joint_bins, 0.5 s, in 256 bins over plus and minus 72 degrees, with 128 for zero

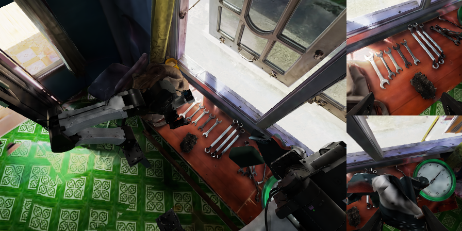R joints 7 100 128 -81 3 2, 399 -191 361, 61 2 -79, 6 -100 1, 53. L joints -7 52 45 -38 10 4, 273 167 193, 67 -26 -70, -29 -95 8, 95. Camera 79 -73 851, 21 35 -91, 86 -51 0

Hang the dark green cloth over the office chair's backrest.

148 131 132 125 132 134 130 103 151 83 220 124 126 255
